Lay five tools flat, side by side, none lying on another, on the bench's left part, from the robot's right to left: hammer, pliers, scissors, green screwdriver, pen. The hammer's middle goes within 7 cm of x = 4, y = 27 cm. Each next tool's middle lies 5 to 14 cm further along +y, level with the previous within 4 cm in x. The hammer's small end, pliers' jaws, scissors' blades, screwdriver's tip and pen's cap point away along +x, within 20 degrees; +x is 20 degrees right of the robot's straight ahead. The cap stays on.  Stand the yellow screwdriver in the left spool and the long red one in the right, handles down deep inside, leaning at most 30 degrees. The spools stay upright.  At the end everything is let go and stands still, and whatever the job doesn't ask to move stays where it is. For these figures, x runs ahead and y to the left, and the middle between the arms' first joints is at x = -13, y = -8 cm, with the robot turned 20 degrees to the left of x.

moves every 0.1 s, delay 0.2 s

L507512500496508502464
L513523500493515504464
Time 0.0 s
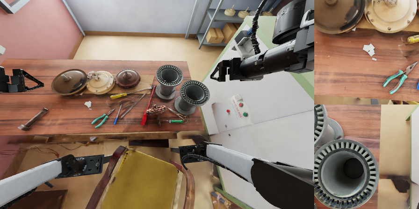C566 R566570317494589545600502509093 L390571301496589545599499510093

L524544500487525507482
L532556501484531508500
L537564502484534509500
L538566504485534509500
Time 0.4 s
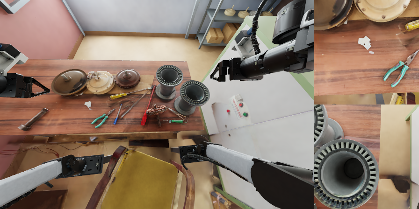C566 R566570317494589545600502509093 L395580300500593536600502495058

L539568505486533508500
L539568506487532507500
L538566505489529506500
L536564503491527505500
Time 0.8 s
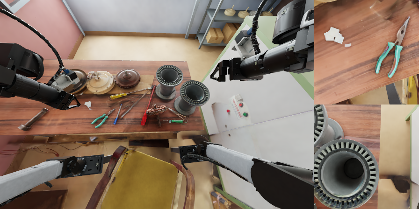C566 R566570317494589545600502509093 L409603299503599515591504458058

L527549497492520504500
L519537491491513503500
L509519493494507502500
L503509494496504501500
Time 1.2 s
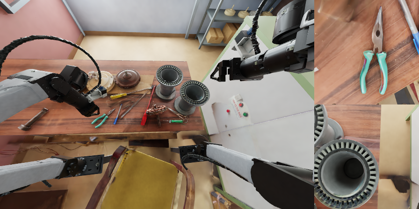C566 R566570317494589545600502509093 L420623298501600501577500436058

L500504495498502501500
L499503495
L499503494
L500502494497501500500
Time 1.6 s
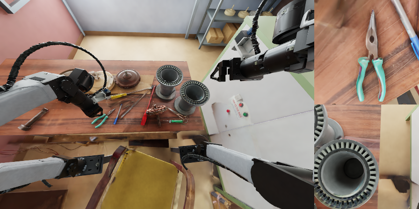C566 R566570317494589545600502509093 L422626298500600500574500433058

L500502494
L500501495
L500501495
L500501496
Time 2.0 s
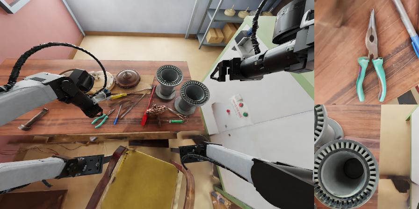C566 R566570317494589545600502509093 L422626297500600500574500433058

L500501497
L501501498
hold
hold
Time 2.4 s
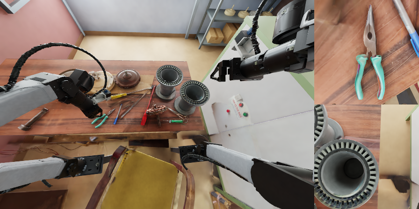C566 R566570317494589545600502509093 L421626297499600498574499432058

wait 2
L502513508504500499500
L504527515508500498500
L503540513507500499500
L504545512506500499500
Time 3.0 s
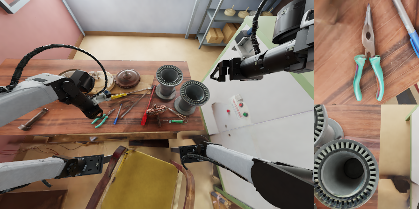C566 R566570317494589545600502509093 L421628296500600498573499432058

L503535511506500499500
L503525511506499499500
L502517509504499499500
L501515505502499500500
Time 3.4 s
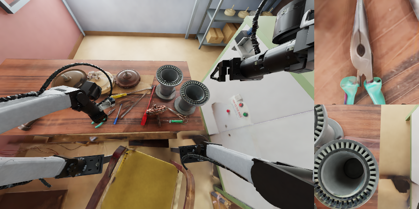C566 R566570317494589545600502509093 L421642294499600496573498432058

L500511503
L500506504
L500502505
L500502505
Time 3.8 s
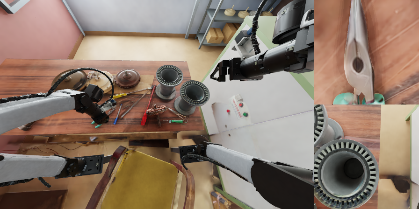C566 R566570317494589545600502509093 L421647294499600496573498432058

L500502504
L500502505
L500502505
L500502505
L500502505
L500502505
L500502505
L500502504
L500502505
L500501505502499500460
L500500505502499500460
L499494500500499500460
L498489497499499500460
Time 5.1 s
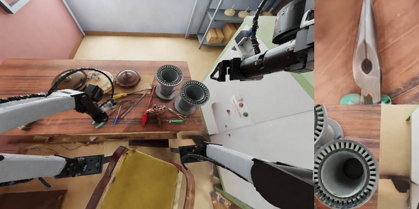C566 R566570317494589545600502509093 L422647294499600496573498432043

L490480496499497500460
L482470495499495499490
L462463503502485499490
L444460513505477499490
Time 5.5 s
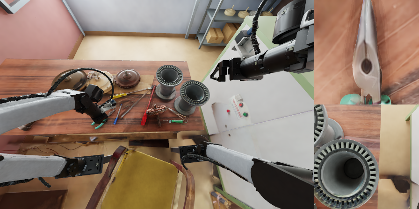C566 R566570317494589545600502509093 L421646292499600493573496432043

L432473520507471501490
L429486522507470502490
L444505521507478502490
L458518523508485503490
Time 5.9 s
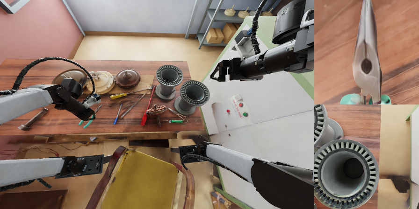C566 R566570317494589545600502509093 L403639294502600496589497454043

L478520515504493502490
L489516505501497502490
L493507501
L494501502
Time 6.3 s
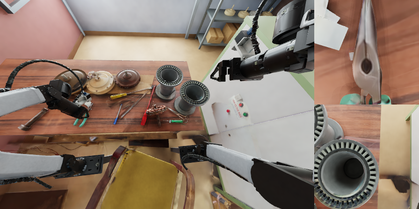C566 R566570317494589545600502509093 L393645297502600497595497468043

L493498504502498502490
L493497505503498502490
L493497504502498502490
L493497504502498502490
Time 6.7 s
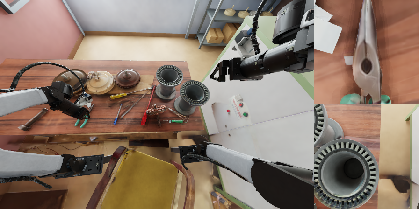C566 R566570317494589545600502509093 L393646296502600496595496469043

L494497503
L495497503
L497497503
L498497503
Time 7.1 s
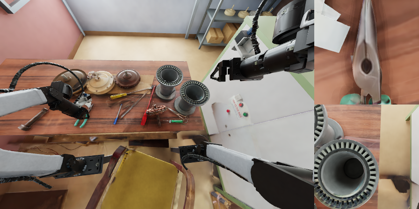C566 R566570317494589545600502509093 L392646297502600496595497470043

L499497503
L499498503
L499498503
L499498503
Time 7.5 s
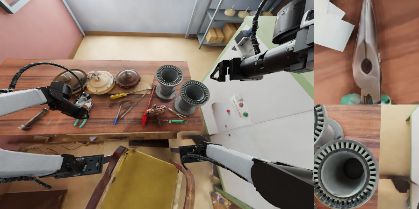C566 R566570317494589545600502509093 L391646297501600497595498470043

L500498502
L500498502
L500498502
L500498502
L500498502
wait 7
L500500500500500500514
L500500500500500500512
L500500500500500500511
hold
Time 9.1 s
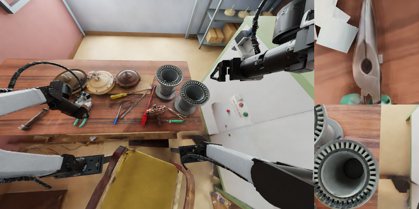C566 R566570317494589545600502509093 L391646297501600498595499470049

L501502498
L501502497
L501497494498500499500
L502491491496500499500
L502484490496501499500
L501478491496501499500
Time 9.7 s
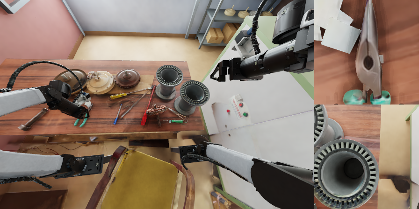C566 R566570317494589545600502509093 L391645298500600498595499470054

L490472490497504499500
L479468487496507499500
L454472485497510499500
L436478485497513498500
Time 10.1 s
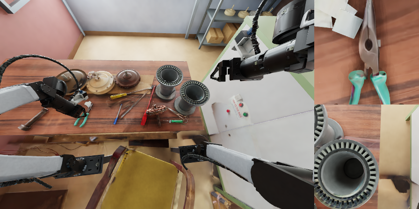C566 R566570317494589545600502509093 L389638297501600498595499470054

L425485482496514498500
L424491482494515497500
L428497481493518496500
L429498480494519495500
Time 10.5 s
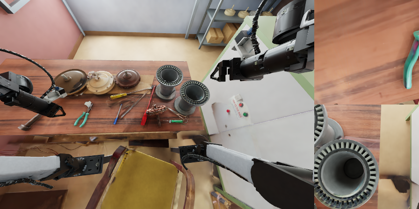C566 R566570317494589545600502509093 L366628295499600500595501469054

L432498480495521494500
L436498480496522494500
L449502486497515495500
L462505491498508497500
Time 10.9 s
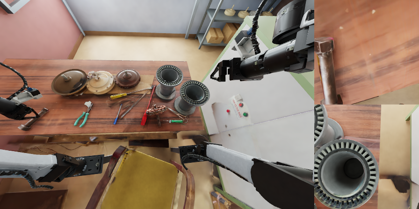C566 R566570317494589545600502509093 L339624291499600499591501459054

L484509494498505496500
L498510496498504495500
L505511496497504494500
L505511497497503495500
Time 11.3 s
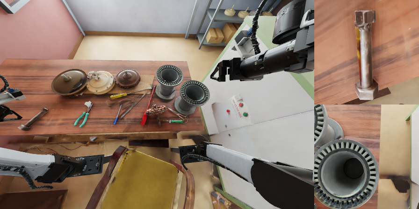C566 R566570317494589545600502509093 L324623289497600500589503454054

L504511498498503495500
L504511498498503495500
L503510498498502496500
L503506499499501497500
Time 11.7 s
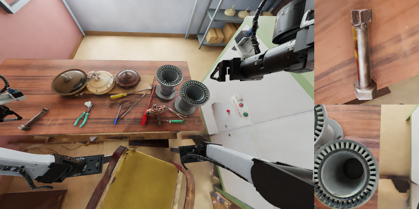C566 R566570317494589545600502509093 L325623289499600499588501453054

hold
hold
hold
hold
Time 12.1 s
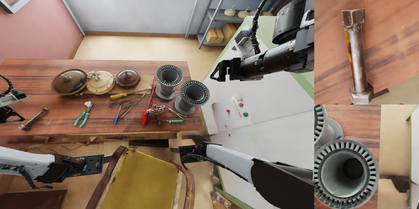C566 R566570317494589545600502509093 L326626288502600497587497451054

hold
L490512504502497502492
L480525508503494504492
L479539507503493504495
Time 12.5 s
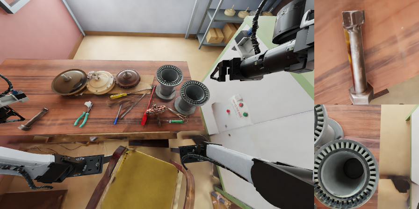C566 R566570317494589545600502509093 L326626288502600498587497451053

L484547504502493503500
L493542501501495501500
L496534502501496502500
L499526501500497501500
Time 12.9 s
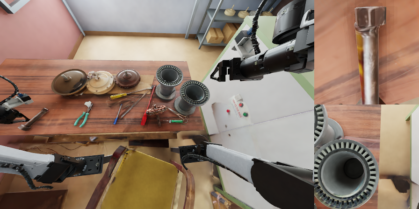C566 R566570317494589545600502509093 L322636289501600499589499455046

L503523498499498499500
L503517498
L503513498
L503509499
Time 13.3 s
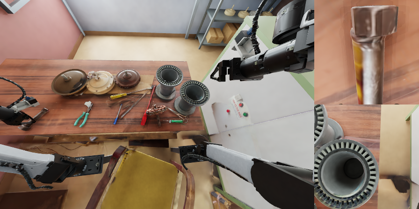C566 R566570317494589545600502509093 L322643288501600499590498456046

L502507499
L503507498
L502505499
L501504499
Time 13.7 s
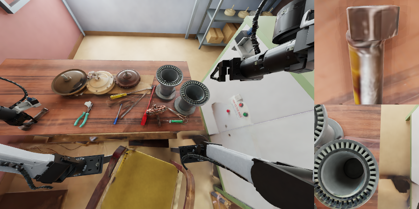C566 R566570317494589545600502509093 L322644288502600498590498456046

hold
hold
hold
hold
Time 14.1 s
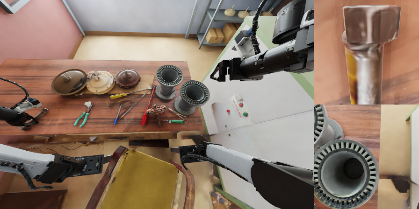C566 R566570317494589545600502509093 L322645288502600498590497457046

hold
L501499500500500500460
L501498500500500500460
L504492499499499499475
L510485497498499498478
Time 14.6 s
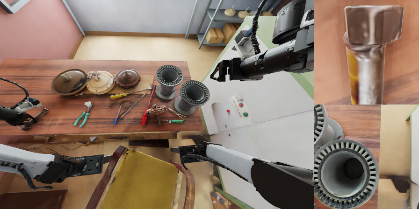C566 R566570317494589545600502509093 L322645288502600498590498457024

L522476500498496499478
L534467504498494500478
L555464506500491502490
L571460511501489504490
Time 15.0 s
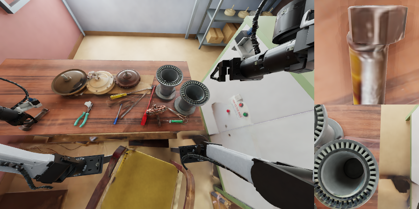C566 R566570317494589545600502509093 L324645288503600497592496460023

L578459512503488505490
L574461514504486507490
L570466512505486507490
L571472510505486506490
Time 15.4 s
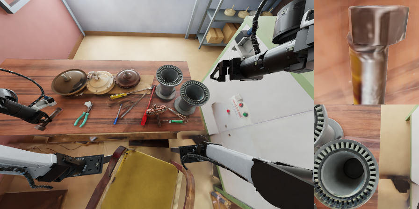C566 R566570317494589545600502509093 L349641289507599492594491467023

L572475509505487505490
L573476509506487505490
L573479511507488505490
L574482511508488504490
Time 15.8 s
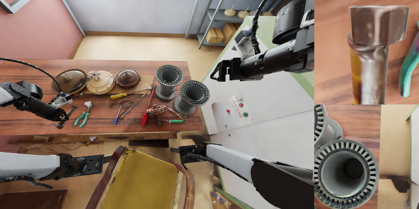C566 R566570317494589545600502509093 L375638290504600491596494474023

L574490513509489503490
L574497516510490502490
L562508520512493500490
L549515523513496499490
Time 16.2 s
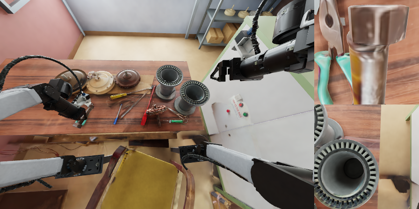C566 R566570317494589545600502509093 L401638291501600492597497476023

L527516515508498499490
L510514506503501501490
L502503505503501502490
L500499505503501502490
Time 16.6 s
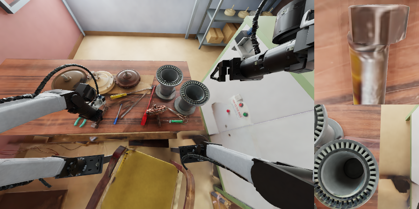C566 R566570317494589545600502509093 L416645292501600495597497476023

L499499504503501502490
L499499504503501502490
L499499504503501502490
L499499503502501502490
L499499503
L499499503
L499499503
L500499503
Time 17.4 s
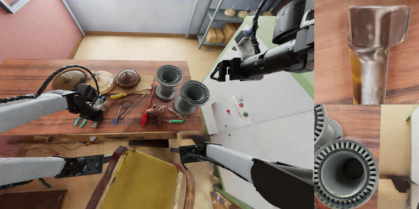C566 R566570317494589545600502509093 L416645292501600495597498476023

L500499503
L499499503
L500499503
L499499503
L499499503
L500499503502500500515
L500499503502500500515
L500499503502500500513
L501497498
L501498494
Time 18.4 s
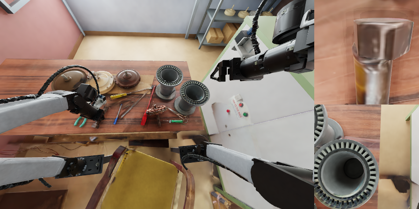C566 R566570317494589545600502509093 L416646294500600499597500476036

L501498494
L500493491496500499500
L500488488494500500500
L500483491495500500500
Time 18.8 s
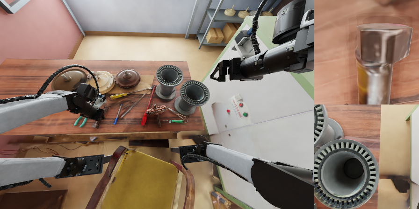C566 R566570317494589545600502509093 L416645294500600500597500476036

L502480497
L504476499498497500500
L507473498497496500500
L521468504497491501500
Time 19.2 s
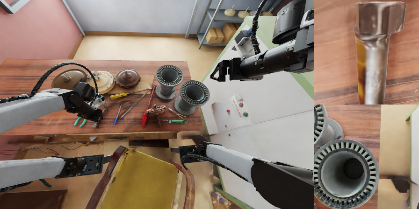C566 R566570317494589545600502509093 L416641292499600496597500476036

L534464510497486501500
L552469520498485501500
L560480523497484501500
L552494519497490500500
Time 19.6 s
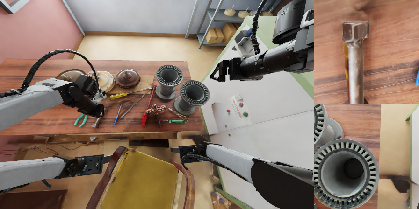C566 R566570317494589545600502509093 L424630296499600499598500479036

L541499516498495500500
L521501508498496500500
L509502505498496500500
L502503501497496501500
